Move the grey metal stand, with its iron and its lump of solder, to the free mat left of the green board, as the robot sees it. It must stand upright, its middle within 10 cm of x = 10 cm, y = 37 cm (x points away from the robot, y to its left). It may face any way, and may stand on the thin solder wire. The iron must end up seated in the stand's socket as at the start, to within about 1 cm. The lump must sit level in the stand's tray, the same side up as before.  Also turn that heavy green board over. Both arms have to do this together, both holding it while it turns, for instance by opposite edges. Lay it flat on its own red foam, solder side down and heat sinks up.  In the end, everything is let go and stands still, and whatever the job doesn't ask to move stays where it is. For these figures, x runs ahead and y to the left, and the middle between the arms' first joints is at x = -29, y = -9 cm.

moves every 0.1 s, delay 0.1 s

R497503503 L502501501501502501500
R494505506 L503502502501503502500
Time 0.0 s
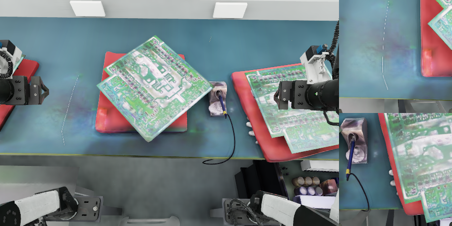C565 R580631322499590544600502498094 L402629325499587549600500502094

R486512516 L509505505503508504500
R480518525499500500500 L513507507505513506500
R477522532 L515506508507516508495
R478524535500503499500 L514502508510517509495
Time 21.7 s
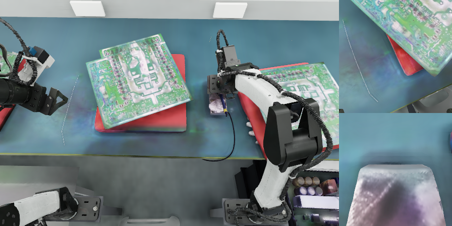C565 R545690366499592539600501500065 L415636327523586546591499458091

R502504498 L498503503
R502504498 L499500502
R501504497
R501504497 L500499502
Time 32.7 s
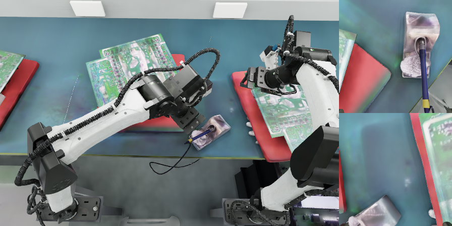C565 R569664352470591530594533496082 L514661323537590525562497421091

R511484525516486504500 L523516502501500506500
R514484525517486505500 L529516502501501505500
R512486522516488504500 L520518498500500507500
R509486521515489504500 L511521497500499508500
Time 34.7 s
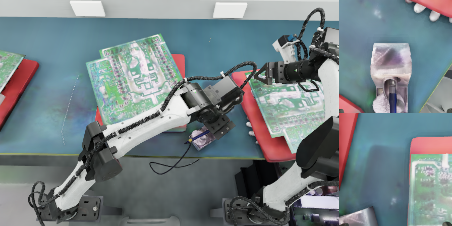C565 R578659359457580541590535526082 L537670323538590522557496418091

R502495508504499502500 L493510500501498506500
R501497504 L494508499501499504500
R499499502 L496504500
L497503500
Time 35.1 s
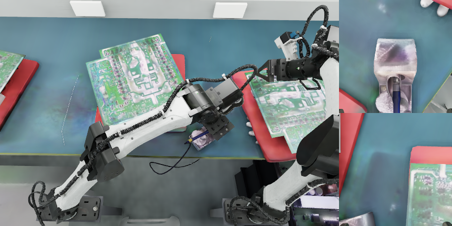C565 R578657361455578544589536529082 L536672323534591524558500419091

L498502500
L498501499
hold
L500497500
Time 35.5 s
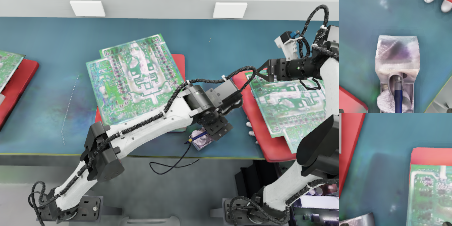C565 R578657362454577544589536529082 L535674323532592524558501419091

L502495501
L502494501
L502495501
L502494501
L503499501
L503503502
L506515504
L509524506
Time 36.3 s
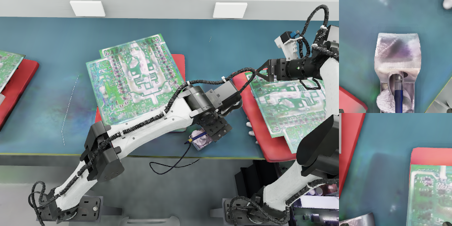C565 R578657362454577544589536529082 L534676323531592524558501419091

L513531508
L515537510
L516543510
L516550510
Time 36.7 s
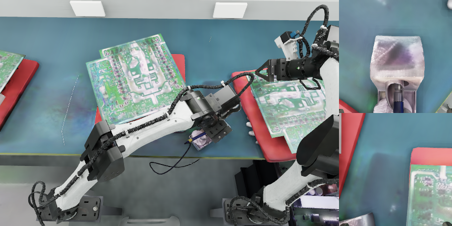C565 R578657362454577544589536529082 L536681324532591524558501419091

L514550509
L513545508
L510536507
L508530506
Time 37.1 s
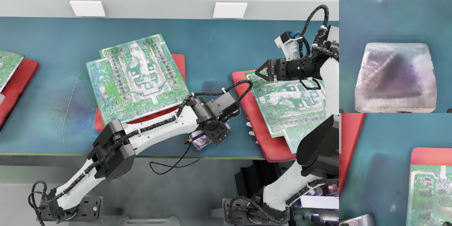C565 R578657362454577544589536529082 L539692325532591524558501419091

L506524504
L504520503
L502519502
L501518502
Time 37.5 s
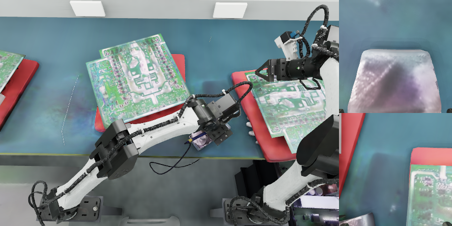C565 R578657362454577544589536529082 L541695327534591525558501419091

L501518502
L500519501
L500517501
L500510501499501501460
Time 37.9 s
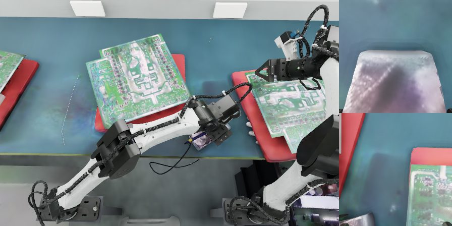C565 R578657362454577544589536529082 L541698327533591525558501419091

L501502501500501500460
L501498500500501499460
L502498500500501499460
L501498500500501499460
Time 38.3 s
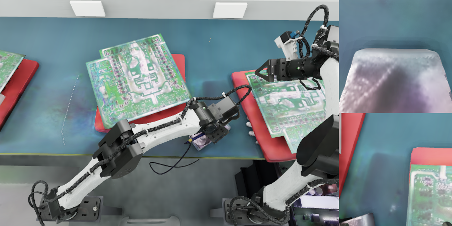C565 R578657362454577544589536529082 L541700327532591524559501419065

L502498500500501499460
L502493500
L502489500
L501477499
L501464499
L497448497
L493433495
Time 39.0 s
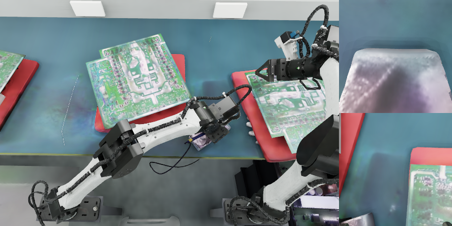C565 R579657362455577544589536529082 L541700327532592524559501419065

L493423494501501497490
L499425498503501494490
L500419499505501491490
L502427500505500491490
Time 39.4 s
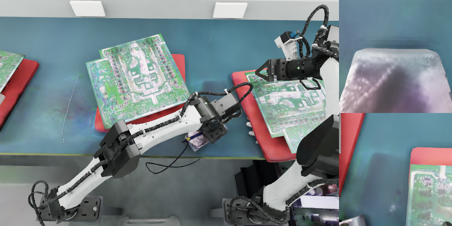C565 R579657362455577544589536529082 L537695324525595520558502419065

L501426500505500490490
L504425502506500489490
L507427503506500488490
L507428503506500488490
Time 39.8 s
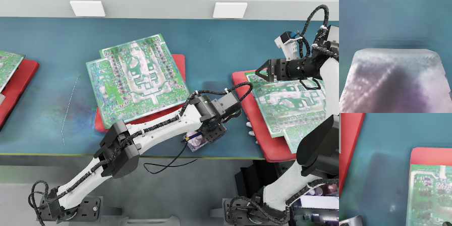C565 R579657362455577544589536529082 L535694323522596519558503418065

L508430504507500487490
L506429502506500488490
L506430502506500488490
L506432502506500488490
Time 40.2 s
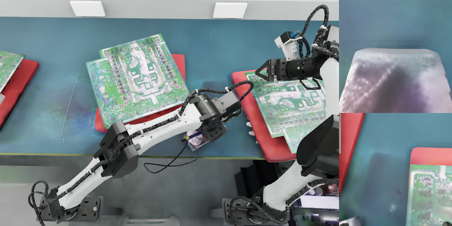C565 R579657362455577544589536529082 L536693324522596519558503418065

L506436503506500488490
L505438502506500489490
L505438502506500489490
L505438502506500489490
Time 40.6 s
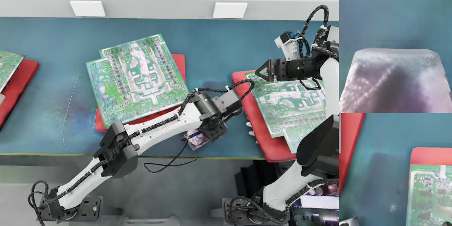C565 R579657362455577544589536529082 L536691324523595519558502418065

L505440503506500489490
L505448503506500490490
L504462502504500492490
L502480501502500495490
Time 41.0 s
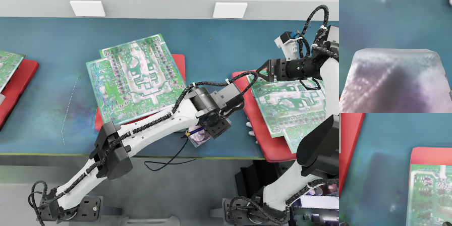C565 R578657362455577544589536529082 L537681324528593522558502418065

L502497500
L501507500
L501509500
L501509501
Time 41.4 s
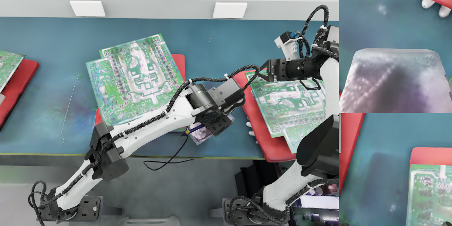C565 R578657362455577544589536529082 L537673324533591524558501418065

L501509501
L501509501
L501509501
L501509501
L501508501
L501507501
L502506501
L502506501
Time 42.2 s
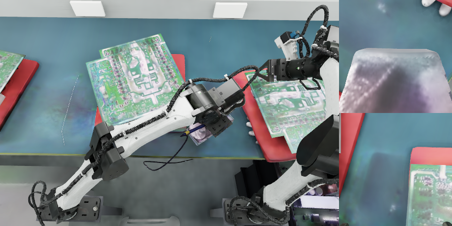C565 R578657362455577544589536529082 L537674324533591524558500418065

L502505501
L502504501
L501504501
L500504501
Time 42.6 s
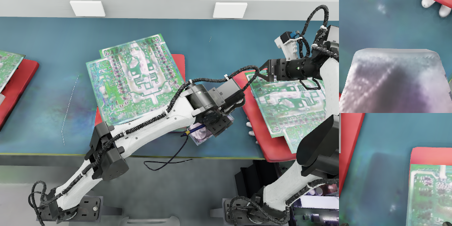C565 R578657362455577544589536529082 L537674324533591524558500418065

L500504501
L500504500
L500503500
hold
hold
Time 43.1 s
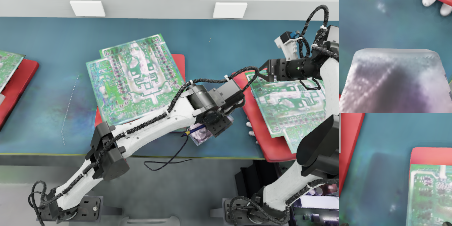C565 R578657362455577544589536529082 L537675324533592524558500418065

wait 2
R499500502502499499500 L497495499
R498501504503498499500 L494490497
R495501509507495498495 L482481496500498500490
R493500516512492497495 L471472494500497500490
R492498517513492497500 L470463494501496499490
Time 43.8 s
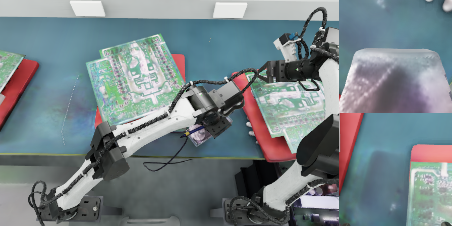C565 R578659361454578543589537528080 L537677324531592523558501418065

R489496520515489496500 L464449500504494495490
R487495523517488496500 L459445504505491492490
R485495525519487496500 L450451505505489493490
R487496521516488498500 L462460507504490494490
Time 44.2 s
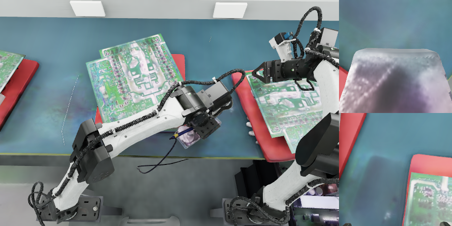C565 R577660364454576546588531536078 L527677322527594521560501420065

R487496521517488498500 L465468508505490495490
R487496523518488497500 L464474508505490495490
R485497524519487497500 L455477505504489497490
R486495521517488498500 L461473506504490497490
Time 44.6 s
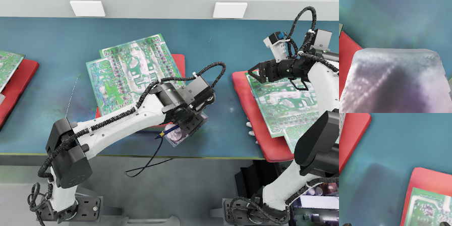C565 R574662368452572550585525546078 L515673324527593524567500426065

R486494521517488497500 L462470509506489496490
R486494521518487497500 L461471509507489495490
R483495521519486497500 L453475507506488497490
R485495518517488498500 L459477506505490498490
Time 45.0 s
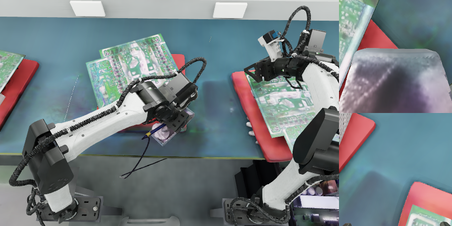C565 R571662372450568553582517555078 L503672325525593526573499432065

R485495518517488497494 L460477508505489498490
R484493518519488497494 L459479507506489498490
R482493519520487497500 L452481506505488498490
R485494516517488497500 L460481505505490499490
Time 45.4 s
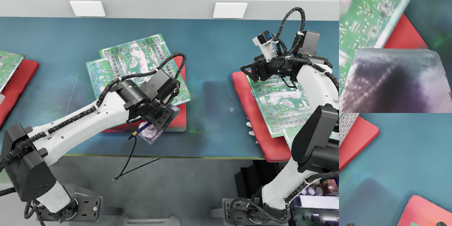C565 R568664375447564556577509563072 L491671327523593529579499439065

R485492517518488497500 L460481506505490499490
R484492516519488497500 L459482505505490499490
R481493516520487497500 L452485503504489500490
R483493514517488497500 L459485503504491500490
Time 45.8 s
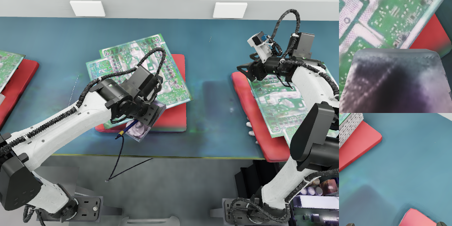C565 R565665378444559558572500570072 L480670329521593532585499447065

R483492514518488497500 L460485503504491500490
R483491513519488497500 L459487502503492500490
R481492513520487496500 L453488501503491500490
R483492512518489497500 L460488501503493501490
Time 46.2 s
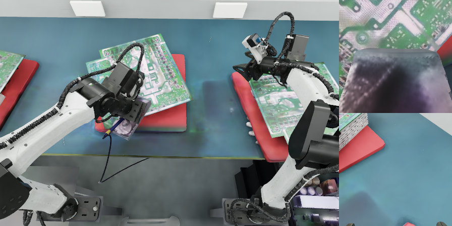C565 R561666380440554559565489576072 L465669332517592534591499458065

R483492511518489497500 L462488500503494501490
R482491510519488497500 L461489500503494501490
R481491511520487496500 L455491498502493501490
R483491509518489497500 L462491498502494501490
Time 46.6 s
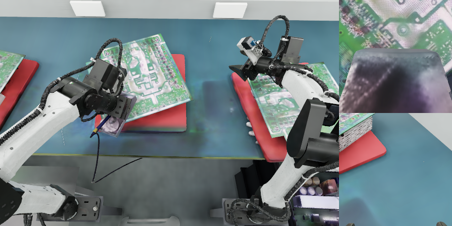C565 R558666382437549560559480578072 L455668334514592536594499466065

R482492508518489497495 L463490499502495501490
R482492507519489497495 L463491498502495501490
R480491508521487497500 L457492497501494501490
R483491507518489497500 L464492496501495501490
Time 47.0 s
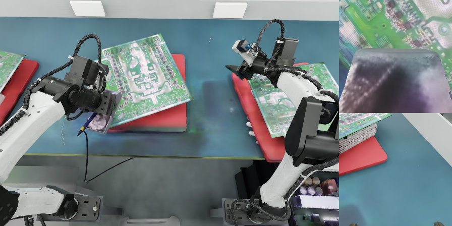C565 R554667383433544560551468580067 L440668337510592539597499477065

R482491506519489497500 L465492496501496501490
R482490504520489497500 L465493495501496501490
R479491504521488496500 L460494495501495500490
R482491504518490497500 L466493494501496501490
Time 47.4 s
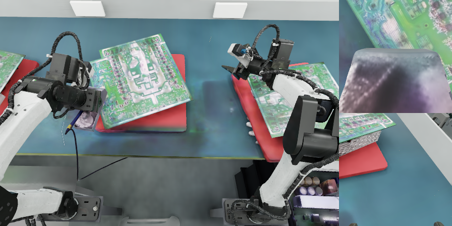C565 R550667384430539560544458579067 L428668338505592540599500487065

R482490503519489497500 L467492495501496501490
R482491502519489497500 L468492496501496500490
R481492501521488496500 L463492497501495500490
R483492501518490497500 L469492498501496501490
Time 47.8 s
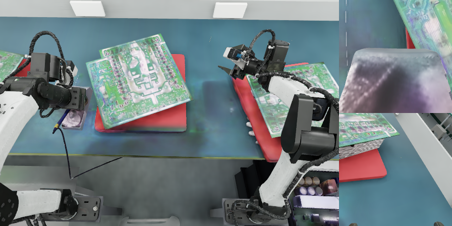C565 R546667384426534559537447577067 L415668339502592540600500496065

R482492500518490497500 L469492499501497501490
R482490499520490497500 L468492502501496500490
R480491498521489497500 L462492504501495500490
R483492498518490497500 L468492505501496500490
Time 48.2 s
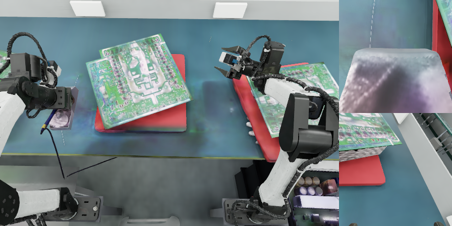C565 R542668384423529557530438572067 L403668339498592540600500505065

R483492498519490497495 L469491507501496500490
R483491497520490497495 L469491509501496500490
R481492495521489497500 L463490511502495500490
R483493496518491497500 L469491508501496500490
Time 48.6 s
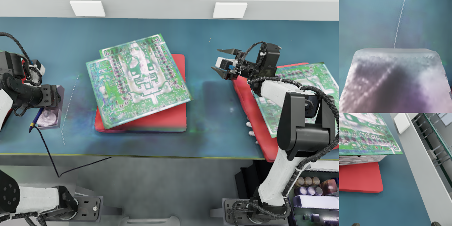C565 R539668383420524555523429566063 L391668340494592539599501514065

R483492495518491497500 L468491507501496500490
R483492494520491497500 L467491508502496500490
R482493493521490497500 L461491509502495500490
R484494494518491498500 L468492507501496500490
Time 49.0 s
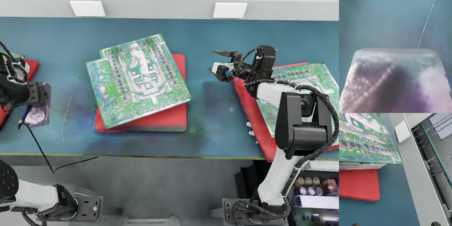C565 R535668381417520552517421558063 L379668342491592539597500522065

R484493493519491498500 L469498508501496500490
R483492492521490497500 L470504508501496500490
R481493490522490497500 L466508509502495500490
R480494488523489497495 L469518509502496501490
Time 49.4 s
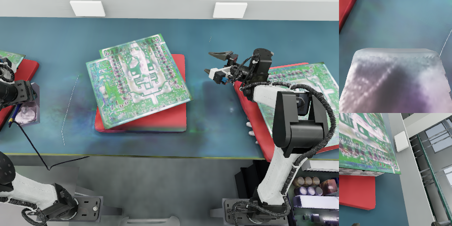C565 R531668380414516548512414549063 L369671342489592536595500530065

R480494486524489497495 L476524510503498502490
R481493486523490497500 L485526510504500502490
R481493486524490497500 L492535506503501501490
R482493486524490497500 L496540502
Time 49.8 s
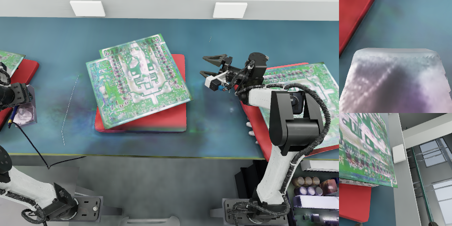C565 R527669377411511544507408538058 L362677344486592537594501535065

R483494487523491497500 L498538502
R487494489519493498500 L499525504
R488494490517493498500 L498518506503502501490
R489495491515494499500 L498514506503502502490
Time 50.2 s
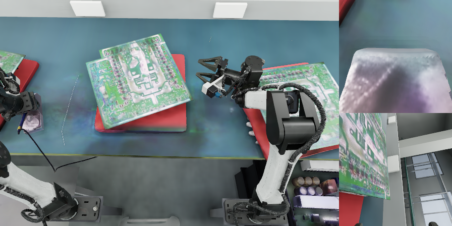C565 R523669373408507538502403523058 L361690343486593535594500535065

R490496492514494499500 L499515505502502501490
R491497492513495499500 L500517502
R491497493512496499500 L501515501
R492497494510496499500 L502512500
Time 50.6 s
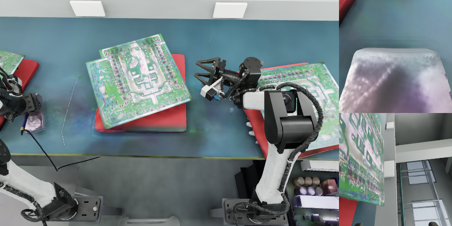C565 R521668372406504535500401513058 L360695345485591538594501535065

R492498495509496499500 L502511500
R493498495509496499500 L502511500
R493498495509497499500 L502513500
R494497496508497499500 L502511499
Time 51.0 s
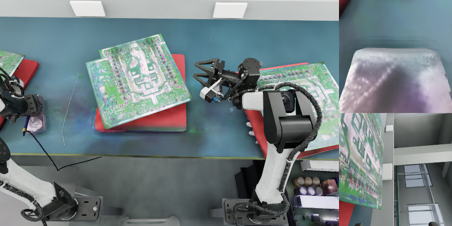C565 R520668371406504533499400509058 L360697345485591538594501535065

R494497496507498499500 L502508499
R495498497506498500500 L502505499
R495498497505498500500 L502504500
R496497498505498500500 L502504499
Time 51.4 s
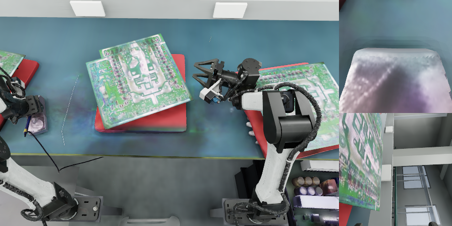C565 R519668370405503532499400506058 L360699345485591538594501535065

R496498498505498500500 L503504499
R496499498504499500500 L503504498
R498499499503499500500 L503503499
L502502499
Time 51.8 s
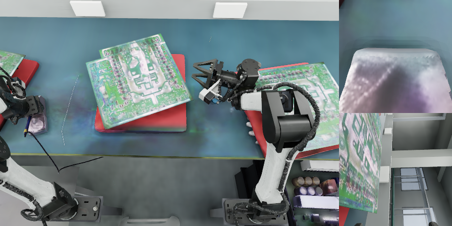C565 R518668370405502531499400503058 L360699345485591538594501534065

hold
hold
hold
hold
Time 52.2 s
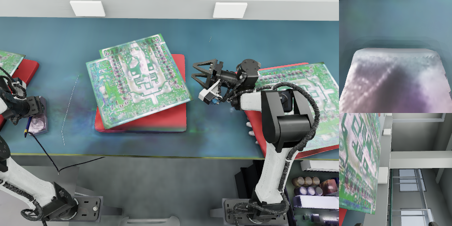C565 R518667369405502530499400502058 L361700345486591538594501534065

L500500500500500500524
L500500500500500500524
L500500500500500500521
L502502495
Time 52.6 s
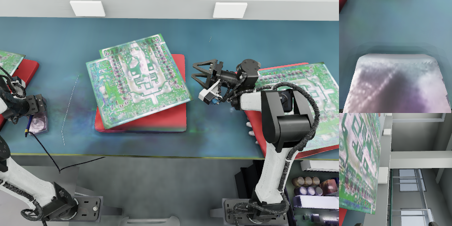C565 R518667369405502530499400502058 L360699346485590541594501533087

L503504493497499498500
L504504493496499498500
L504504493497499498500
L503504493497499498500
L503498493497499498500
L503492494497499499500
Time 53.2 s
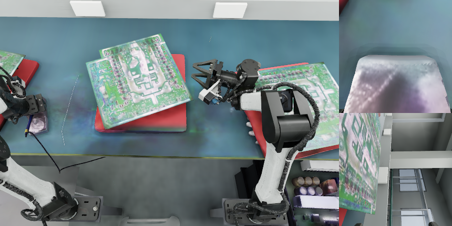C565 R518667369405502530499400502058 L360699346485590540594501533087

L502473496
L499455499
L498435501
L500428498
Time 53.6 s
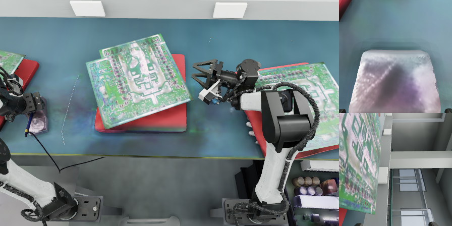C565 R518667369405502530499400502058 L360691346486591539594500533087

L506444502501506500500
L512463505502512501500
L517487512503518501500
L519498519506522502500
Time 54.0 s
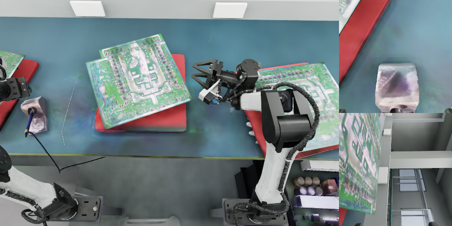C565 R518667369405502530499400502058 L359673349485588545596502529087

L518499527509525504495
L518500534512526506495
L517501537514527507495
L517505537514527507500
